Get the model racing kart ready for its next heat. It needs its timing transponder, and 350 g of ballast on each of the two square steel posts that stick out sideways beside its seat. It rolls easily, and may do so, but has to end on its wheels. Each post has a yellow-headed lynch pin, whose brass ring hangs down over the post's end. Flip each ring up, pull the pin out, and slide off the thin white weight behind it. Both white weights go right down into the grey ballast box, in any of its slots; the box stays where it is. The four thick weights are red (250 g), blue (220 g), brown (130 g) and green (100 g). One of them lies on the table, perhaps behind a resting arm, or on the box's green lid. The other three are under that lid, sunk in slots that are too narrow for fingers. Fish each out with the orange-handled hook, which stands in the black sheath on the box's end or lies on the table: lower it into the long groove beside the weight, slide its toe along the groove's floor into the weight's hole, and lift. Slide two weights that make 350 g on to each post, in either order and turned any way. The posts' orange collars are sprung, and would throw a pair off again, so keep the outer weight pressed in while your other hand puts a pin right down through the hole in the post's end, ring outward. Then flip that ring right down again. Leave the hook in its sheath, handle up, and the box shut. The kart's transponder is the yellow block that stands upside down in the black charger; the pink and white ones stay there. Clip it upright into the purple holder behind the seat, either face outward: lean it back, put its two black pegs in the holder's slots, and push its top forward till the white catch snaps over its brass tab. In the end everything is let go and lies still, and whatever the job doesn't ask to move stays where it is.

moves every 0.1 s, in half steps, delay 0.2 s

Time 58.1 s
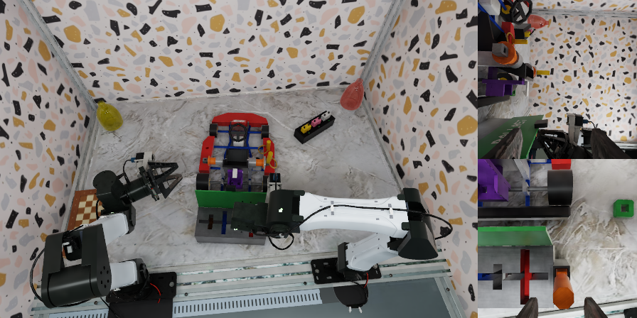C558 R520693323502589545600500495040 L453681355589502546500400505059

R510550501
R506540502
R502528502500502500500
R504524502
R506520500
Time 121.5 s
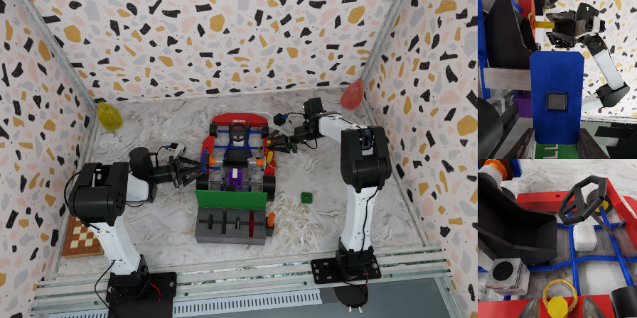C558 R521709397412547503505504600038 L468701369598506517505400506036

R498514500502500494500
R498512500502500494500
R498510498
R498508498
R500504500
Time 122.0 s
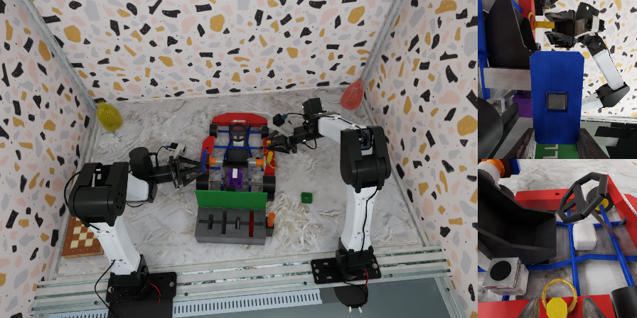C558 R521710397413548503505503600038 L468701369598506517505400506036

hold
hold
hold
hold
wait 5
R500496498
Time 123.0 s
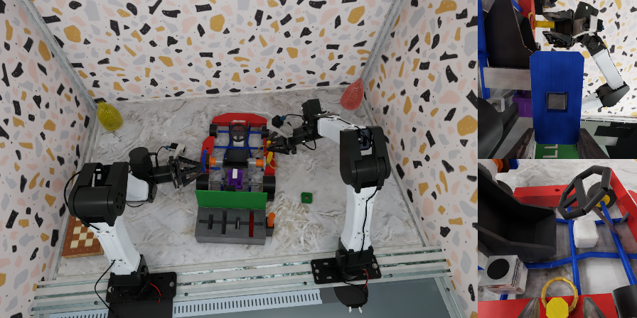C558 R521711397413550503506503600038 L468701369598506516505400506036

R500496496
R500498496
R500498496
R500498496502500500491
R500498496500500500491
R500498496500500500482
R500496496500500500482
R500496496500500500485
R500494498500500500489
R500494498502500500489
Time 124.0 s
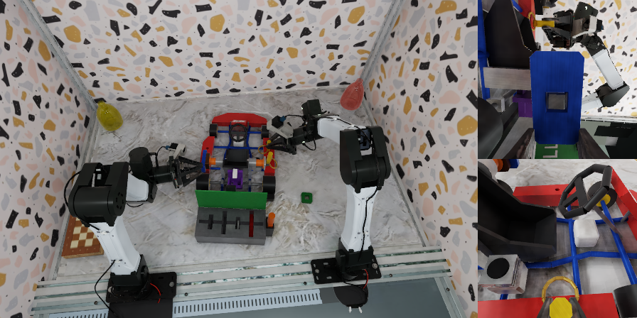C558 R521712397413550503506503600014 L468701369598506516505400506036

R500494498502500500494
R500494498500500500494
R500492498502500504494
R500492498504500506490
R500490496503500508490
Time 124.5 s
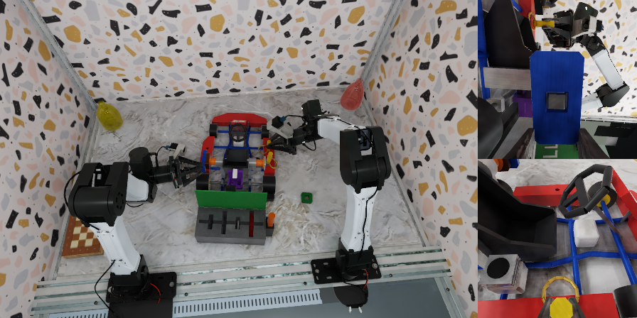C558 R521712397413549504506502600014 L468701369598506516505400506036

R502492498503500508490
R500484498501500508490
R498476498500500506490
R498462498498500506490
R498448500498500506490
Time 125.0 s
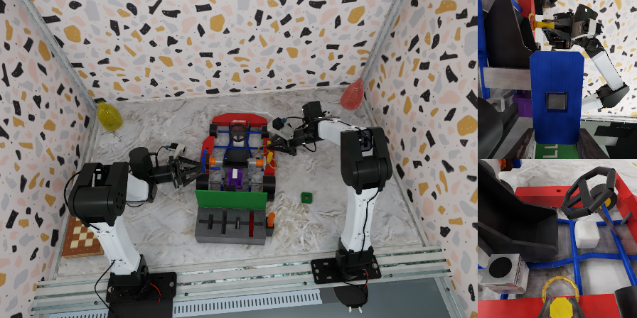C558 R521712396413548505505500600014 L468701369598506516505400506036

R498436500498500506490
R498426504500500506490
R498432502500500506490
R498442504500500506490
R498458504500498506490
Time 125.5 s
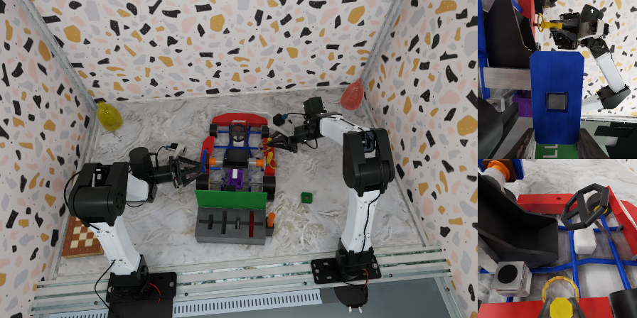C558 R521706396413548505506500600014 L468701369599506516505400506036

R498468506500498506490
R498472506502498506490
R497476508503500508490
R497476508503500508490
R497476510505498508490
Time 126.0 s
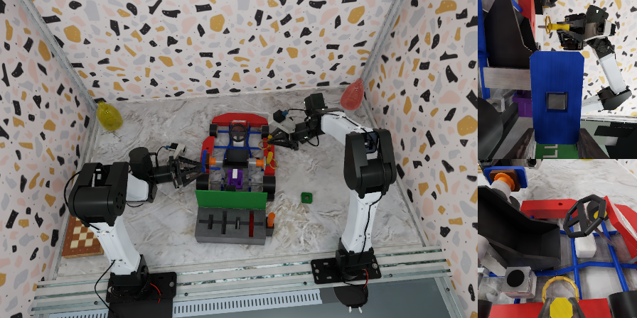C558 R521702395413549504506502600014 L468701369599506516505400506036

R497478508506500506490
R497480508506500504490
R498488506
R500492504
R500494504
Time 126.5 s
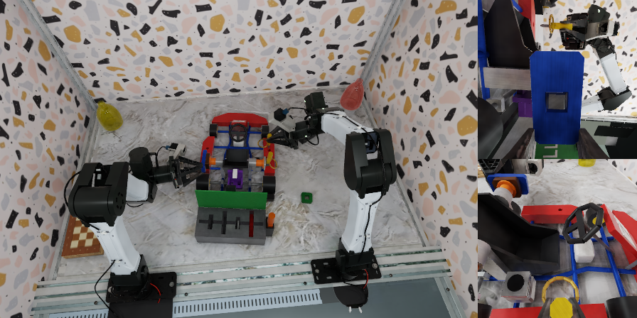C558 R521700396411546504505501600014 L468701369599506516505400506036

R500496502
hold
hold
hold
hold
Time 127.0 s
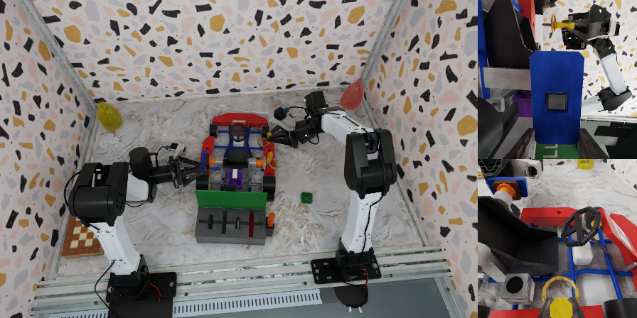C558 R520699396411546505505500600014 L468701369599506516505400506036

hold
R502490500496500500490
R502478500
R487456491494502498490
R472442478494502498490
R472446476492502495490
R458448475494502494490 L502500500
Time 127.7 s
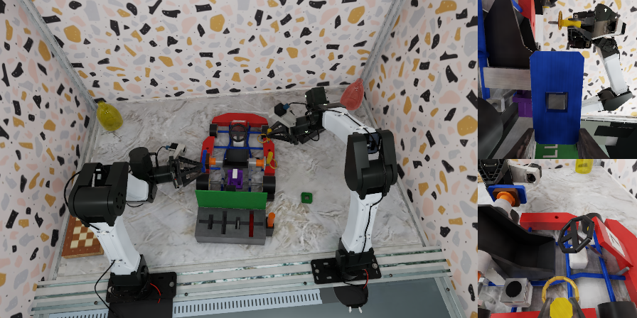C558 R520694397411545506506499600014 L468701369599506516505400506036

R450458476493502491490 L506500500
R446466474491504491490 L508498501
R438468475493506491490 L512498501
R433470479495506492490 L514500497
R431470485497508492490 L518500497
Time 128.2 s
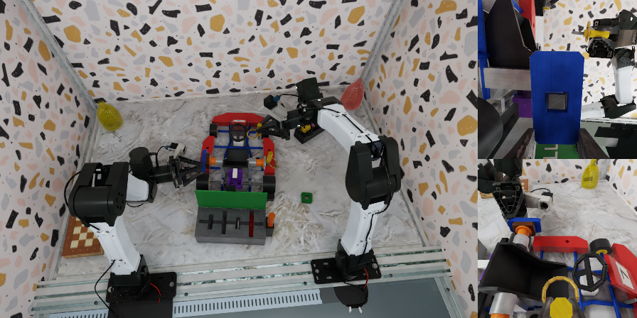C558 R510681391411545503504500600014 L468701369598506517505400506036

R424478490499508492490 L521500493
R422484492501510492490 L523500492502506498490
R422488492503510492490 L523500490502506496490
R420494492502510494490 L523500488502506496490
R418498494504512496490 L521500486500506498490
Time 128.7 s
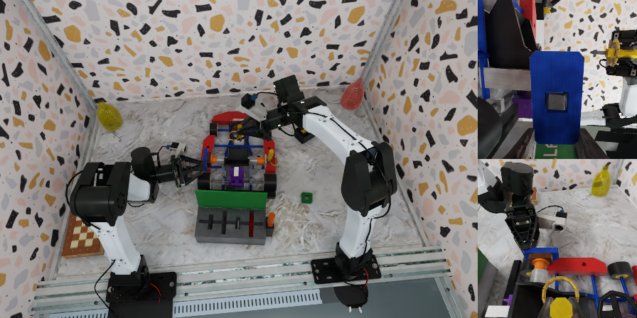C558 R494675384412547501502503600014 L469701370598507519506400507036

R418504496504512496490 L521500486500506498490
R418512494504512498490 L517500487
R426518499504510498490 L515500489
R434526503504510498490 L513502491
R447532510502510496490 L511502491
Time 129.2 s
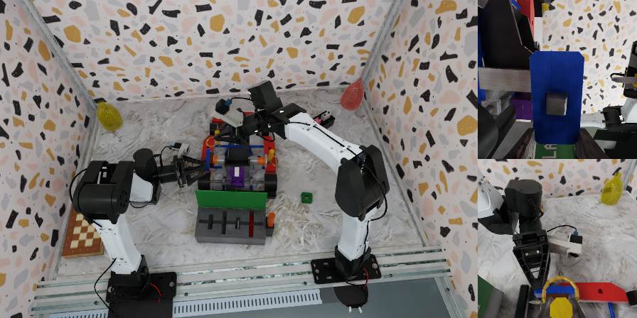C558 R478672377412547500502502600014 L471701370598506518504400507036

R457544515502510496490 L511502491
R465552517500510494490 L511502491
R471554516500508494490 L511500491
R475558514500508494490 L507500492
R477560512498508494490 L505500492
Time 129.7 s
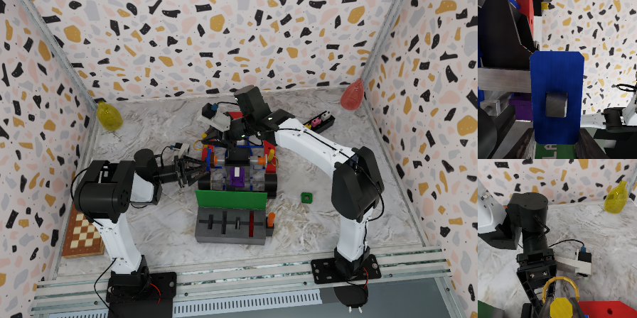C558 R470671374411546502503501600014 L472701370598505517504400507036

R481562515499508492490 L502500494
R487566515499506492490 L502500494
R491568517499506492490 L502500494
R493574518497506490490 L502500494
R493570518497506490490 L502500494
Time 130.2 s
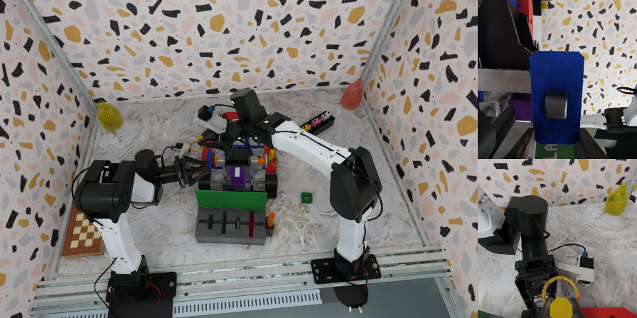C558 R467672373411545502503501600014 L473701369598505517504400506036

R493564518499506492490 L500500496
R493560516499506492490
R493556516499506492490
R493554516499506492490
R493554516499506492490
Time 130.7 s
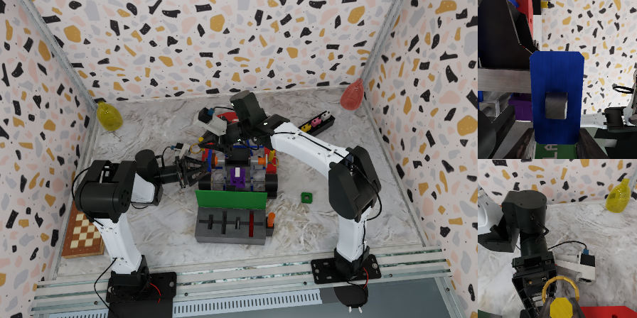C558 R467675373411546502503501600014 L473701369598505517504400506036

R495550512499506492490
R497532508498504494490
R498510504
R498494502
R498492500
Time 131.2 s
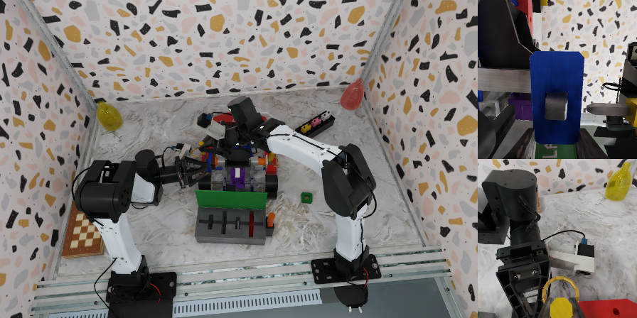C558 R467683375413550504506503600014 L473701368599505516504400506036

R500492500
R500494498
R500494498
R500494500
R500494500
R500494498
R500494500
R500494500
R504500496 L502500502
R506504494 L504500502
R506504494 L504500502
R511508493 L506500502
R513510491 L510500503
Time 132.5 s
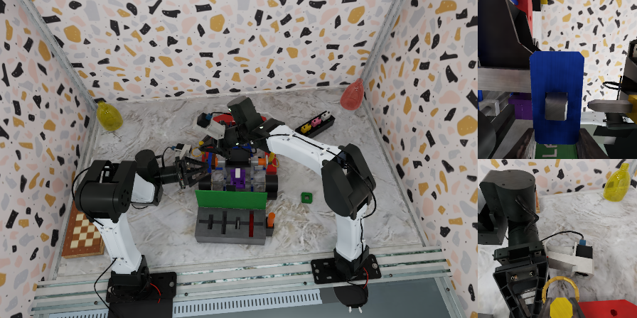C558 R466683375413549504506502600013 L473701368599505515504400506036

R513508491 L510500503
R511498493 L510500503
R508488497 L508500503
R508486497 L506500504
R508488497 L504500504
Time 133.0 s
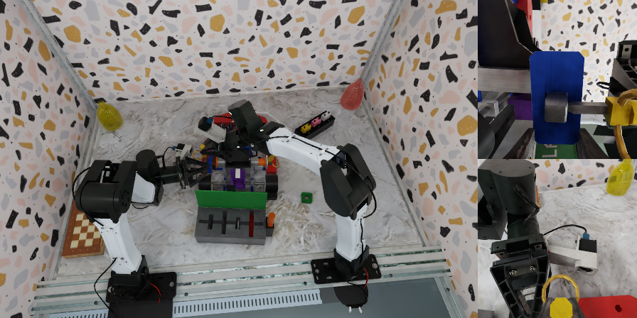C558 R467686374414550504506503600013 L474701368599505515504400506036

R506488494 L502500506
R502488494 L502500504
R500490498
R500496500
hold
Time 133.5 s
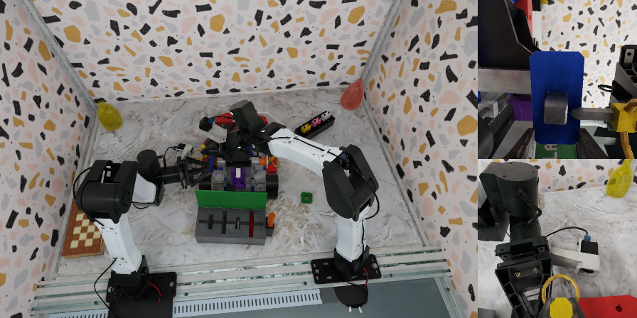C558 R468685373413549504506502600013 L474701368599505515504400506036

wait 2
R502502500
R502502502
R504502502
R506502504
R504502504
R504502504
R504502504
R504502504
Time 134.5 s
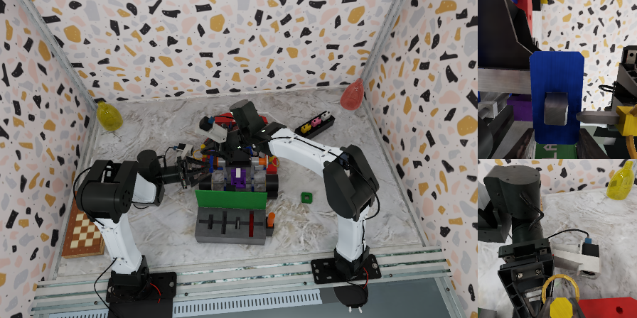C558 R468684373413549503505502600013 L474701368599505515504400506036

R504502504
R504502504
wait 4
R500504498
R502508498
R502510498
R502514498
R502516498
R500516500
R500514502
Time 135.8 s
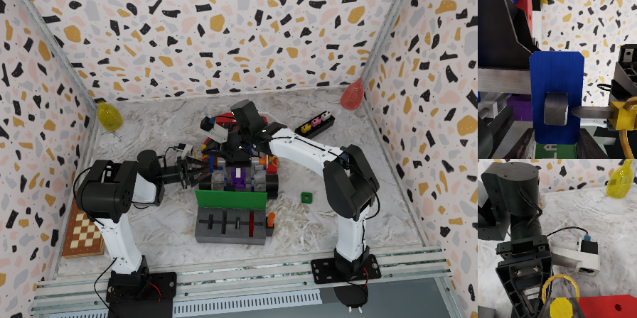C558 R469685373413549503505502600013 L474701368599505515504400506036

R500516502
R500512502
R500508500
R498508500
R498508500
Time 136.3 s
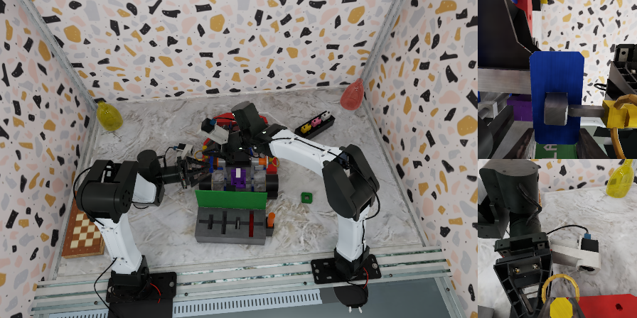C558 R469686374413549504505502600013 L474701368599505515504400506036

R500508500
R500508500
R498508500
R500508500
R500506500
R500506500
R500506500
R500506500
R500506500
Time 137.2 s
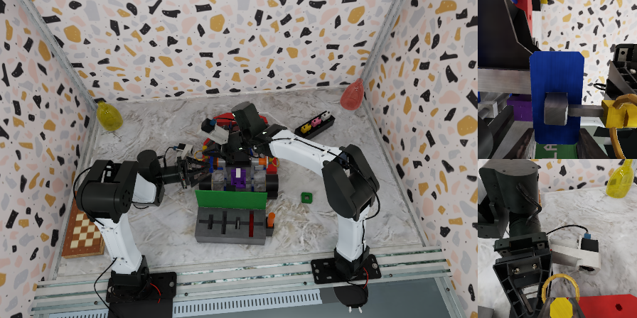C558 R469686374413549504505502600013 L474701368599505516504400506036

R500504500
R500504500
R500504500
R500504500
R500504500
R500504500
R500504500
R498504502
R496504504
R496504504
R498506504
R498508504
R498510502
R498508504
R498506504
R498506504
R498506504
R498506504
R498506504
R498506502
R498502502
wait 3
R500494500
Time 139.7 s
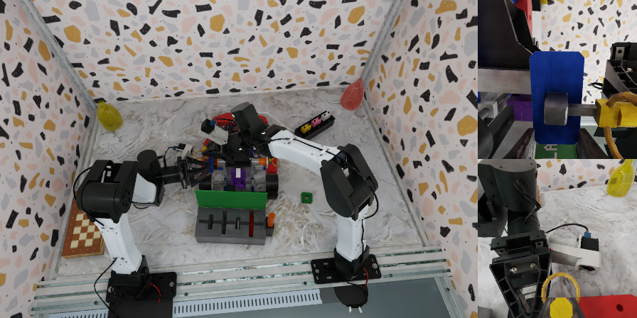C558 R468687374413549504505502600014 L474701368599505516504400506036

R500494500
R500500500
R500506502
R500514502
R502518500
R502524500
R502522500
R502526500
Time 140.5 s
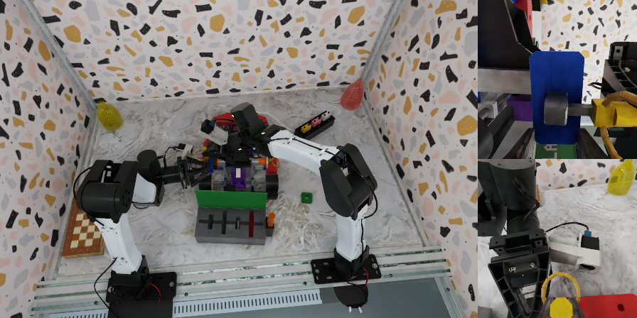C558 R468688374413549503505502600014 L474701368599505516504400506036

R504530500
R504530500
R504526500
R504524498
R504524498
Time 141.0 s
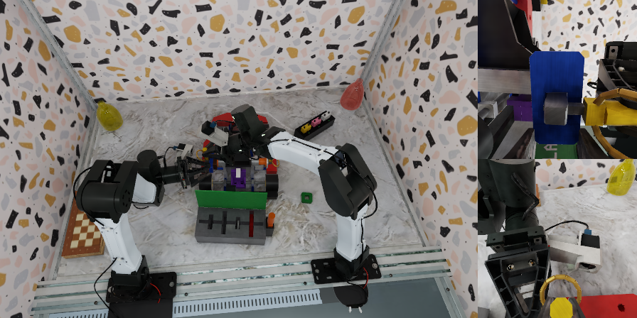C558 R468689374413549504505502600013 L474701368599505516504400506036

R504524498
R504524498
R504522496
R504520496 L502500494
R504520496496502494490 L502500494
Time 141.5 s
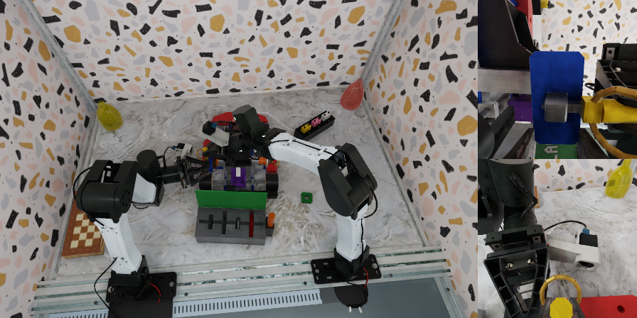C558 R468690375412547504505500600013 L474701369598505517504400506036

R504520498496502494490 L502500494
R506520498496502494490 L502500494
R506518498496502494490 L502500496
R504518496496502494490 L502500496
R504518498496502494490 L502500496
R506518498496502496490 L502500496
R504518498496502496490 L502500496
R504518498496502494490 L502500496
R504516498496502494490 L502500496
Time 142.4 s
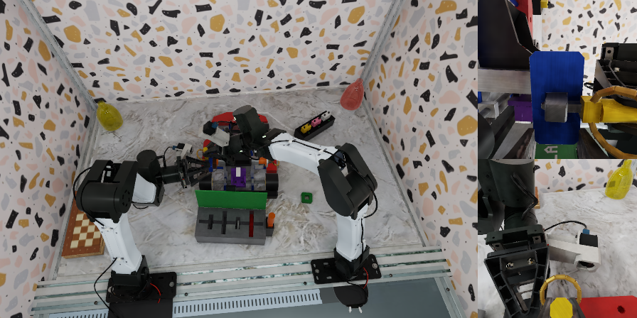C558 R469690375411546504505500600013 L474701369598505517504400506036

R504516498496502494490 L502500496
R504516498496502494490 L502500496
R504516498496502494490 L502500496
R504516498496502494490 L502500496
R508520497496502494490
R510524495496502494490
R510524495496502494490
R510524497496502494490
R508522497497502492490
R508522497497502492490
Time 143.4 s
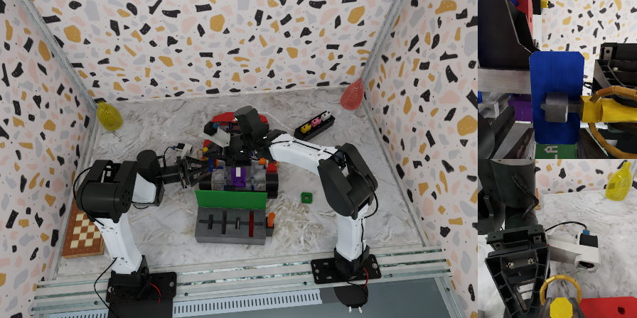C558 R469690375411545504504500600013 L474701369598505517504400506036

R508522497497502492490
R508522497497502492490
R508522497497502492490
R508522497497502492490
R508522497497502492490
R508522497497502492490
R508522497497502492490
R508522497497502492490
R508522497497502492490
R510524497497502492490
R512528497497502492490
R514530495497502492490
R516532495497502492490
R514532495497504490490
R514532495495504490490
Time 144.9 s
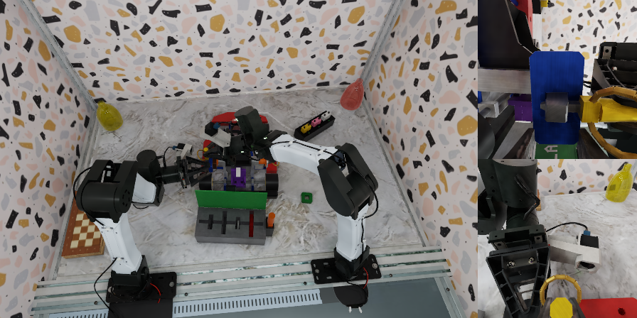C558 R469690374410544504504500600013 L474701369598505517504400506036

R512532497495504488490
R514532497495504488490
R514532497495504488490
R514532497495504488490
R514532497495504488490
R514532497495504488490
R514532497495504488490
R514532497495504488490
R514532497495504488490
R514532497495504488490
R514532497495504488490
R510528497495504488490 L502498502500494500490
R508522497493504487490 L502498504500488500490
R504518498495504488490 L504498502500484500490
R502512500495504488490 L506498500500478500490
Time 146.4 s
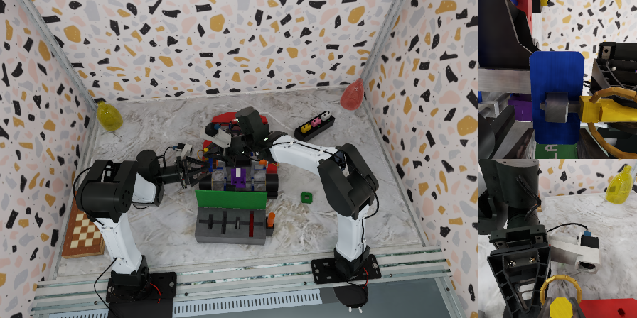C558 R469690374410543504504499600013 L474701369599505516504400506036

R502512502495504488490 L506498504500478502490
R504512506497504490490 L506498506500478502490
R503510508499506492490 L505500508498476502490
R503512508501506492490 L503500510498478502490
R503514510500506494490 L503498510498480502490
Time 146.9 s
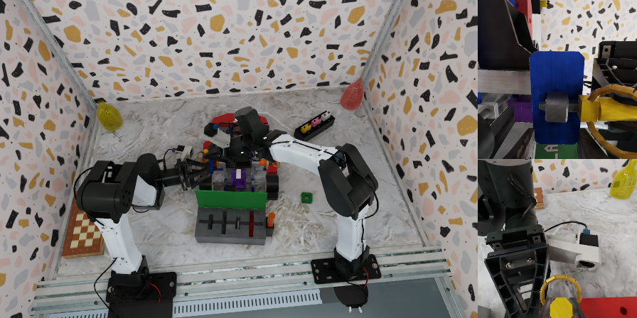C558 R469690373411545502503502600014 L474701367598505519504400505036

R501514510502506494490 L501498512496482502490
R501514508502504494490 L499498512496484502490
R501512508502504494490 L499498510496484502490
R501510508 L499500510496486502490
R503506508 L497500510496488500490
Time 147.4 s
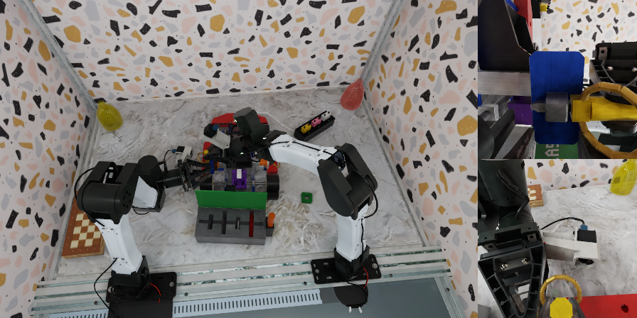C558 R469692373412547502504503600014 L475701367597505523504400505036

R503506508 L495500510498490500490
R503506508 L495500510500492500490
R503506508 L495500510500492500490
R501506508 L495500510500494500490
R503506508 L495500510500494500490
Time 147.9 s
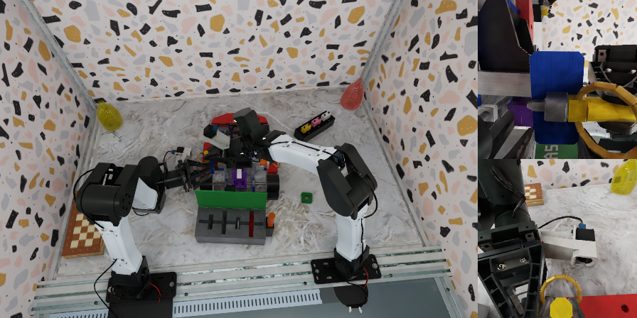C558 R469692373412547502503502600014 L475701367597506525504400506036

R503506508 L495500510
R503506508 L495500508
R503506508 L495500508
R501506508 L495500508
R501506508 L496500506
